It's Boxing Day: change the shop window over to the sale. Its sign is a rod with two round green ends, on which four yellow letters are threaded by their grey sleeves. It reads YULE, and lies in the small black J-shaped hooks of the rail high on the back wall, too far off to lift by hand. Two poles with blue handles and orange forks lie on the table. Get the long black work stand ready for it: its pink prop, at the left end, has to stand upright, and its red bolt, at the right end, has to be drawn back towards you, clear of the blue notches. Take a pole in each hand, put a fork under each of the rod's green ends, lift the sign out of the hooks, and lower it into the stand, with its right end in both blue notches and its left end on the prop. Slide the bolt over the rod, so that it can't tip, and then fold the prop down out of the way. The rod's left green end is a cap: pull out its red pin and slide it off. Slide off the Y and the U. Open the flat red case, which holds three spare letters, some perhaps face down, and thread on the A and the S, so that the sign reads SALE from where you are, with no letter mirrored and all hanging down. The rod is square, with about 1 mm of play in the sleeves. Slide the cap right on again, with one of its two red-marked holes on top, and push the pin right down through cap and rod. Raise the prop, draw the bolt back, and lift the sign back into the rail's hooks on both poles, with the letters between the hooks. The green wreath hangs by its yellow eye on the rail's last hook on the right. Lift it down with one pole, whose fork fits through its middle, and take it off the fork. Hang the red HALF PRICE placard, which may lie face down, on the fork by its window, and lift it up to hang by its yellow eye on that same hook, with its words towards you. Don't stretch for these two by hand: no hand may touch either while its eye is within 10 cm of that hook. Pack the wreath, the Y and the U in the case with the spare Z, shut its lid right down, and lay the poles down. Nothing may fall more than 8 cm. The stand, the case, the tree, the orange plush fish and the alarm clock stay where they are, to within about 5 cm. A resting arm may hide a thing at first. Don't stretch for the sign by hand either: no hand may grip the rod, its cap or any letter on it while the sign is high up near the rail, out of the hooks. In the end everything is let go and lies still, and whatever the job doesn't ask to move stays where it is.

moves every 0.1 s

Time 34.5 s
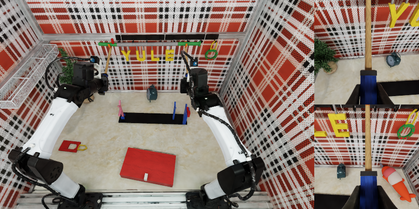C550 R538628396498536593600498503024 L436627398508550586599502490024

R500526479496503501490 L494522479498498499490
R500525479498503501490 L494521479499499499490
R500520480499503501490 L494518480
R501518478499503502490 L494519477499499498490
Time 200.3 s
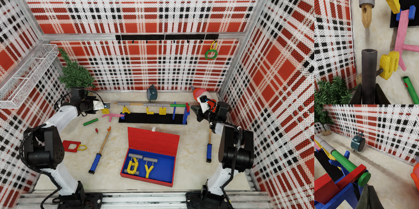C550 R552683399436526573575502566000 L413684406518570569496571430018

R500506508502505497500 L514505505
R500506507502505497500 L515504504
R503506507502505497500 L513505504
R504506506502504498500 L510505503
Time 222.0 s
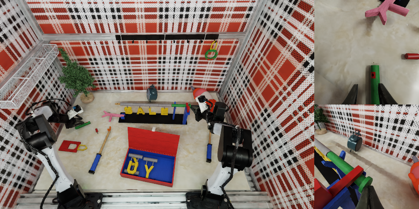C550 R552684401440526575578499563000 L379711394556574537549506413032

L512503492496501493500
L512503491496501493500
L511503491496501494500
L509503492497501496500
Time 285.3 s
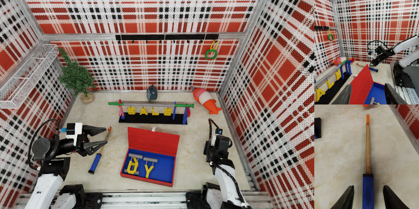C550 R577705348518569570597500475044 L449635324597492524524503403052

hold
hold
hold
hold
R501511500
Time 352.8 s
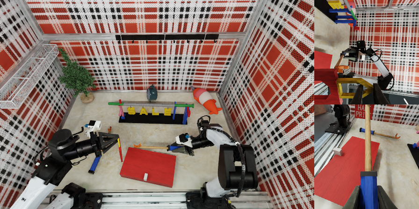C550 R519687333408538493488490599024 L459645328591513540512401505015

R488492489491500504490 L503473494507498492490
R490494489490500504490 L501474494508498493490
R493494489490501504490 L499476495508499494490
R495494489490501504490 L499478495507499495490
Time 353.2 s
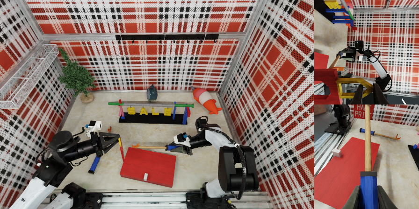C550 R517687334408539492488490599024 L460643328591511541510401504015

R496494488490501504490 L499478495507500495490
R496494488490500505490 L499479494507500495490
R496494487491500505490 L499480494507501496490
R497495488491500504490 L499482494506501496490
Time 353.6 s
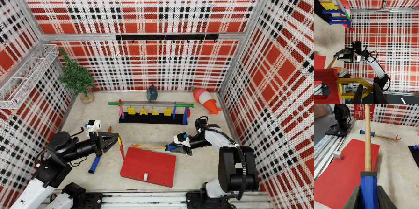C550 R517686333407537491488493599024 L460641328591507542507400501015

R498496490493500503490 L499487496504501498490
R499497494495500502490 L500491497503500498490
R500498497497500501490 L500493498
L500494498
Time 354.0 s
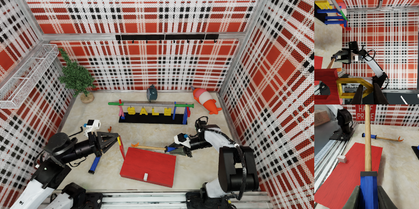C550 R516685331406534490488498599024 L460639327591505541506400499015

L499497500
L499498500
L499498500
hold
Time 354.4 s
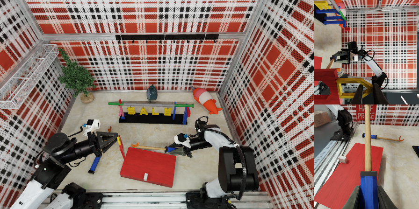C550 R516685330406534489488499599024 L460638327591504542505400498015

hold
hold
hold
hold
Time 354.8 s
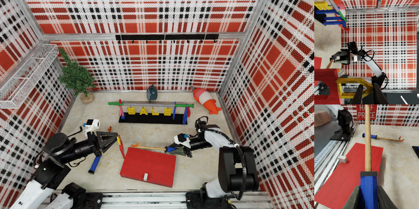C550 R516685330406534489488499599024 L460638327591504542505400498015

R490498500
R480495498
R474493496
R474491498
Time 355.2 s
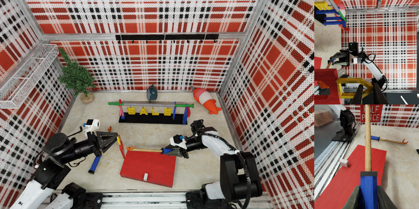C550 R511684328407534487485498599024 L460638327591504542505400498015

R478492504500503501490
R480494507499504501490
R481494508500504500490
R480492506 L502501498
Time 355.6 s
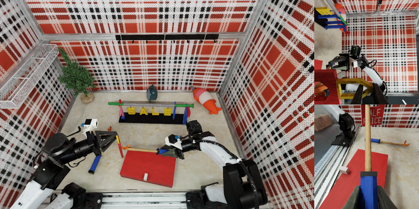C550 R505683327407533487487502599024 L458637328589504546506400497015

R484492507503502500490 L504502496498504500490
R488493507504501500490 L506503494498506500490
R492494507504501501490 L506505493497507500490
R494495506505501501490 L507506493497507500490
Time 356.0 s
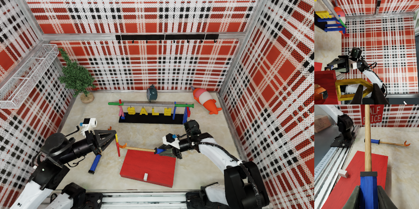C550 R503683327407534487488503599024 L458636329588503547506400496015

R494491506505501501490 L507506493497507500490
R495487505505501501490 L507506493497507500490
R499484506504502500490 L504506498498503501490
R500482507505502500490 L501504500
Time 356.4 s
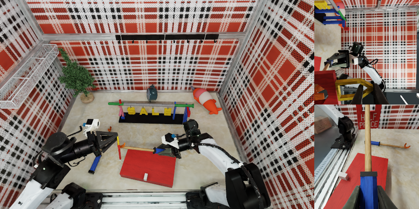C550 R502680327406533487487502599024 L460637327591504541505400498015

R500480508505501500490 L500503502
R501481507504501499490 L499503502
R501485506503501499490 L499503502
R502491505503501500490 L499503502
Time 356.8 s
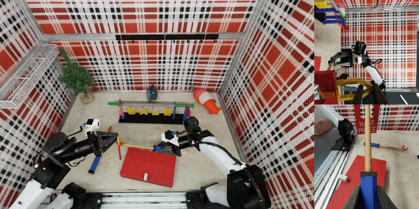C550 R502677328407533487488503599024 L460637326591504541505400498015

R501493504504501500490 L499503502
R501493505505501501490 L499503502
R501493505505501501490 L499502502
R501493506505501501490 L499502502
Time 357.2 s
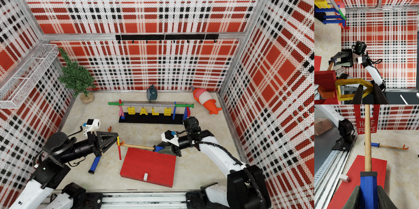C550 R502677328407534487488503599024 L460637326591504541505400498015

R500493505505501501490 L499502502
R500494504505501501490 L499502502
R500494504504500501490 L499502501
R499495503503500502490 L499502501
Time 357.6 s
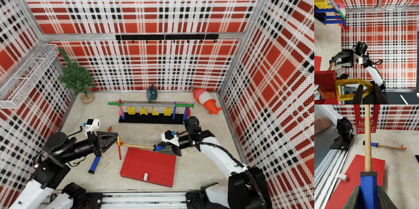C550 R502676328407535489489501599024 L460637327591504541505400498015

R499496503 L499502501
R499497501 L500502500
R499497501 L500502500
R499497500 L500503500
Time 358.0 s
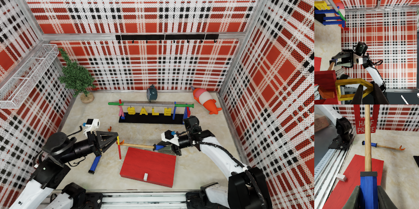C550 R502676329407535490489499599024 L460637327591504541505400497015

R499497500 L500503500
R500498499 L500503500
R500498499 L500503500
R500498499 L500503500
R500498499 L501503499
R500498499 L500503499
R500498499 L500503500
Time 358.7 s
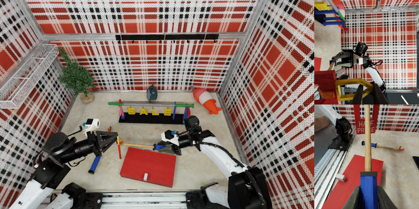C550 R502675329407535490489498599024 L460637327591504542505400497015

R500498498 L500503500
R499499498 L501503499
hold
hold
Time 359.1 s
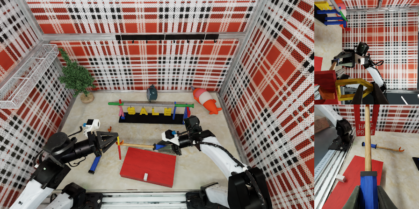C550 R502675329406534490489498599024 L460638327591505542506400498015

hold
hold
R500502499 L500498500
R500502499 L500498500
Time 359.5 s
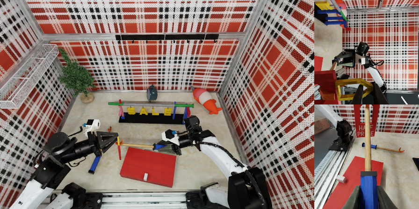C550 R502675329406533490488498599024 L460638327591505542506400499015

R500502499 L500498500
R500502499 L500498500
R500502499 L500498500501500499518
R500502499 L500498500501500499518
R500503499 L500497500501500499515
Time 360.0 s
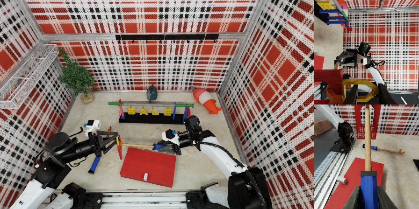C550 R502674329406531489488498599024 L460640327591506542507400500031

R501505500499501497490 L500493500
R501505501500501497490 L500493499
R501505501500501497490 L500493499
R501505501499501497490 L499494500
R501505501499501497490 L500494500
R502505501499501497490 L492493497
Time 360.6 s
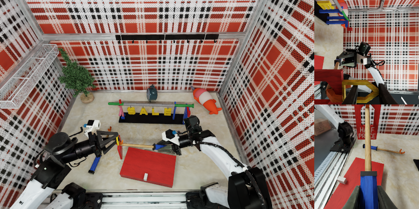C550 R502674328406531489488499599024 L460639327591506542506400500032

R501504501500501497490 L484493494
R501504502 L478494491502500499500
R501503503 L480497488
R501502503 L486500486499504501500
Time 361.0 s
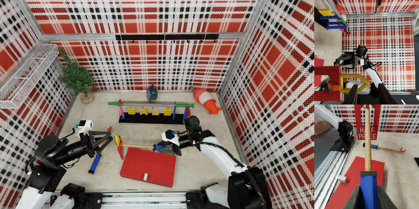C550 R502675328406533489488500599024 L453637326589503546504400498032

R500501502 L493501487499505502500
L495500488499505502500
R500498502 L495498488501504501500
R500498502 L493496489502503501500
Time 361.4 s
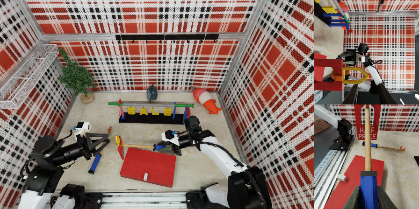C550 R502675329407534489488499599024 L450638324590505544505400500032

R500498501 L492496490502503501500
L493497490502503501500
L494496490502503501500
L497496490502503501500
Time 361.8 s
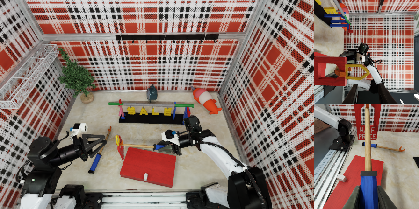C550 R502675329407534489488499599024 L448639323589505545505400501032

L499496492502503501500
L500496493502503501500
L500496495503502501500
L500495496503502501500
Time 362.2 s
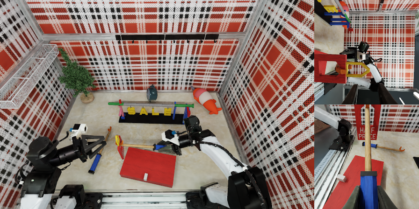C550 R502675329407534489488499599024 L447639322590505543505400501032

L500495496503501501500
L500496497
L500498498
hold
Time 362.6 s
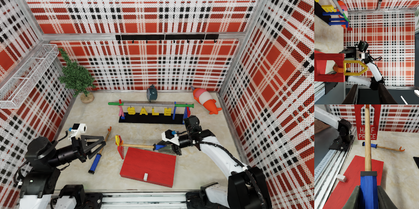C550 R502675329407534489488499599024 L448637321591505542506400498032

hold
hold
hold
R510497508500506499490 L496509502501500506513
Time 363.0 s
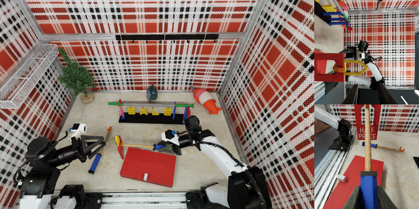C550 R502675329407534489488499599024 L448637321591505542506400498032

R520494516500511497490 L491518504502500511513
R530491524500516496490 L487530506503500518508
R534487527501519494490 L486540506502501521500
R535487527501519493490 L486547504502503524500
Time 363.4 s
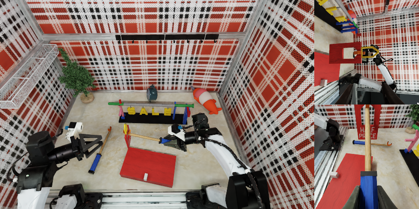C550 R509673336407536502502500600024 L443641324587515546520402495045

R536489526501520493490 L486549501503504525500
R537491526500520493490 L485549500503504526500
R537492526499521493490 L484548500504503527500
R537490526499521493490 L483547501505502527500
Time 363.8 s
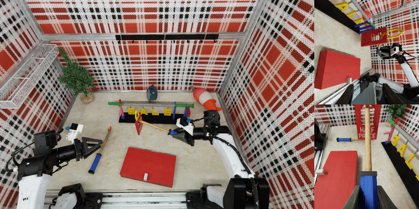C550 R522669346412541523524498597024 L438655326581536546545411490045

R536489527499522494490 L481546503505501528500
R537489527500522495490 L481548504504501528500
R537489528500523496490 L481551505502500528500
R537487530501523496490 L480553505501500527500
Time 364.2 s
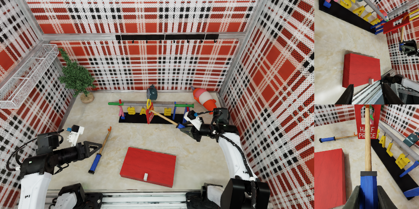C550 R532667353420545540544499590024 L433666328570553549566427484045

R537485531503524497490 L479551506502500527500
R537483532504524497490 L478548508504500528500
R538483532504524497490 L478546509504499528500
R539481533505525498490 L477545509505499528500
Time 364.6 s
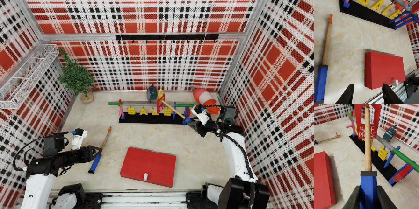C550 R542665361431547555561499579024 L429678329555566551582446482045

R540480534506525498490 L476545510505498528500
R541480535506525498490 L475545511505498528500
R542479536507526498490 L475544512505498528500
R542479537507526499490 L474542512506497528500
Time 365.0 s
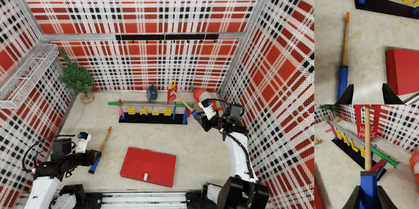C550 R552662368444546569577497564024 L423691331537576554593469479045

R543480536507526500490 L474541513507497528500
R544479536508527500490 L476535512507497526500
R545476536509527500490 L477530512506497523500
R545474536511527501490 L483518510505497516500
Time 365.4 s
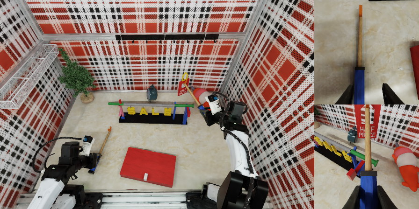C550 R560661375457546578587498549024 L419701332521579557597490478045

R547472536512527501490 L488510507504497510500
R547471536512528501490 L493506504502498506500
R547469535512528501490 L496506502500498504500
R546467535513528501490 L497508500499499503500
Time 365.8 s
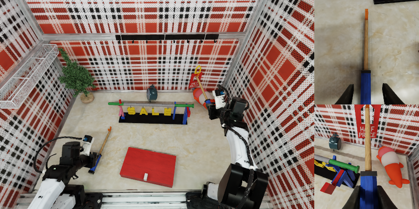C550 R571659385475542587596500527024 L417701334514578561598498479045

R546466534514528500490 L498508499
R542468538514525500490 L498508498
R537468541513522500490 L499506498
R529470542512517499490 L500503499
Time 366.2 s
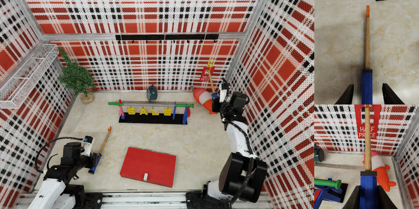C550 R581657395492540591600502508024 L416703334513579560598500480045

R519471539512512498490
R512472527511509497490
R509473524511507497490
R509473523510507497490
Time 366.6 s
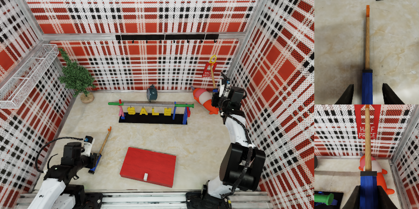C550 R582657403496538592600501504024 L416703334512579560598500480045

R508474525510506498490
R508476520510506498490
R507477517509505498490
R508476515509505497490
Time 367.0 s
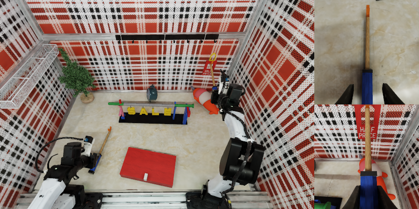C550 R583656407496538592600501504024 L416703334512579560598500480045

R507475517510505497490
R506477516509505497490
R506479516509505498490
R507478516509505498490
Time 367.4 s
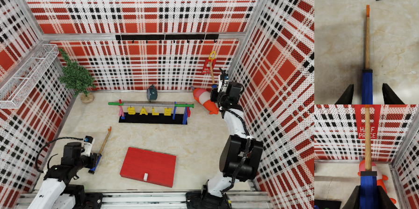C550 R583656410496538593600501504024 L416703334512579560598500480045

R507477513509506498490
R507477510509506498490
R506477508509505498490
R507477508509505498490
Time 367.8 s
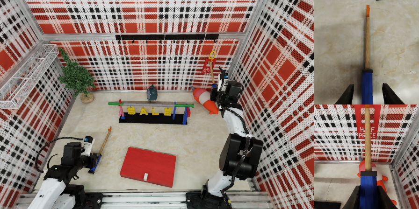C550 R583656411496538593600501504024 L416703334512579560598500480045

R507477508509505498490
R507477508509505498490
R506479507508504498490
R504484505507503498490
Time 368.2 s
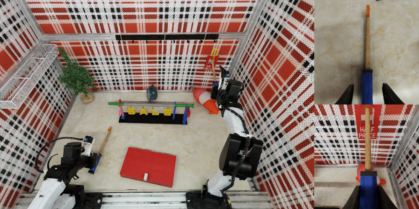C550 R584652413500534594600500500024 L416703334512579560598500480045

R503489503505502498490
R501495502503501499490
hold
hold
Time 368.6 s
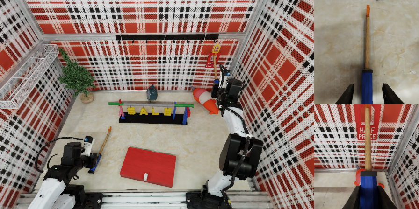C550 R584650414501529596600499499024 L416703334512579560598500480045

R499503499
R499504499
R499504499
R499504499
R500504499
R500504499
R500504499
R500504499
R500504503
R499504507
R499505510
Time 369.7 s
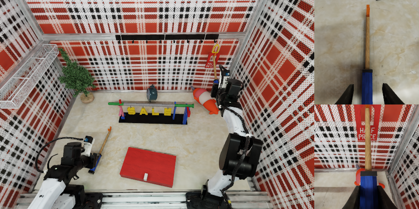C550 R584651414501530595600499499024 L416703334512579560598500480045

R499502512
R500495511
R500489511
R500488511503500499490
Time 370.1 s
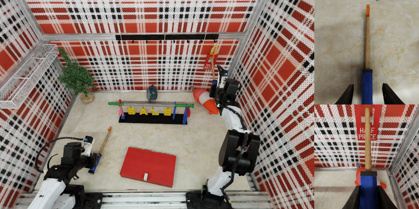C550 R584654417500532595600499500024 L416703334512579560598500480045

R500489511503500500490
R500491509
R501491506
R501489504
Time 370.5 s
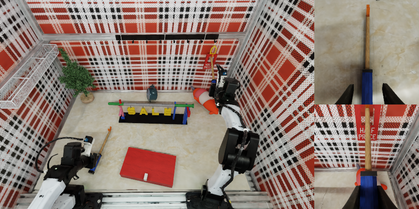C550 R583654419500532595600500500024 L416703334512579560598500480045

R501488504503501499490
R501488504503501499490
R501487504503500499490
R501489503
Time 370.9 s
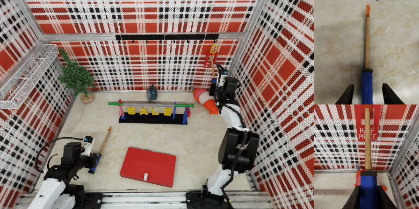C550 R583652420501531595600499499024 L416703334512579560598500480045

R501494501
hold
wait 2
R501499502
R501496505
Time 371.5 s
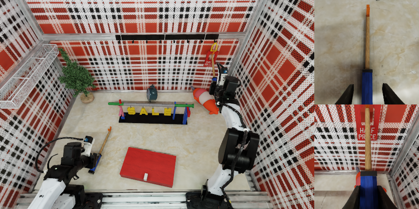C550 R584651420501530596600499499024 L416703334512579560598500480045

R501493507
R500491508
R499492505
R498494504
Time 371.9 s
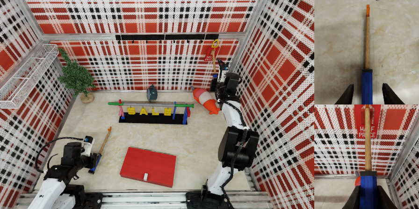C550 R584646423501527596600498499024 L416703334512579560598500480045

R497496502497500501490
R497497502496500501490
R497499501496500501490
R497500500496500501490
